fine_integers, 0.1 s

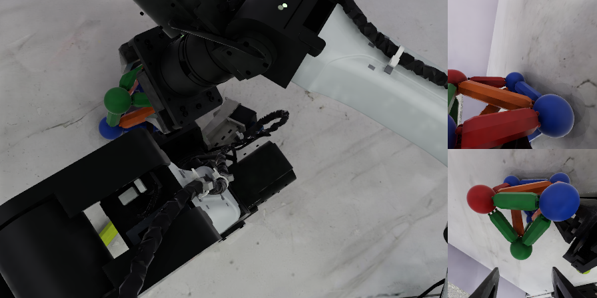R 295 98 149, 19 30 -94, -82 -47 -32, 56. L 310 65 39, 86 30 -41, -30 -35 -89, 0. Camera 3 201 728, 34 -30 -89, -11 -95 27
29451,9846,14866,-24275,13592,-250,5590,30971,6512,3919,-18659,10148,-9196,0

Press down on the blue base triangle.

29452,9846,14867,-24299,13572,-245,5484,30473,6812,2604,-18734,10643,-8819,0
